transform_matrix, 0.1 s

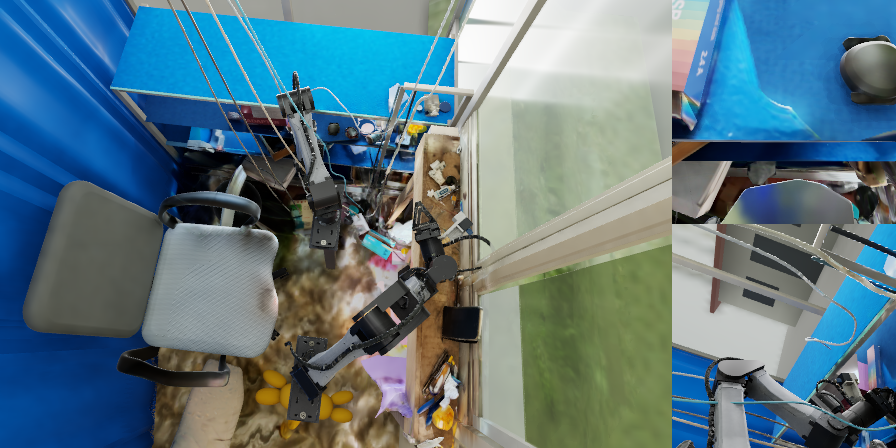R 254 233 407, -32 94 7, 30 17 -94, 77. L -100 580 58, 1 70 -71, 100 0 1, 54. Camera 63 -113 1335, -3 29 -96, 99 11 0
right matrix: 0.898 0.298 -0.324 0.254 0.285 0.167 0.944 0.233 0.335 -0.940 0.065 0.407; gripper: 0.077
left matrix: -0.008 1.000 0.007 -0.100 0.710 0.001 0.704 0.580 0.704 0.010 -0.710 0.058; gripper: 0.054

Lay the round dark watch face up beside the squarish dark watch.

right gripper: 0.078
left matrix: -0.011 1.000 0.009 -0.103 0.662 0.000 0.750 0.614 0.750 0.014 -0.662 0.037; gripper: 0.013
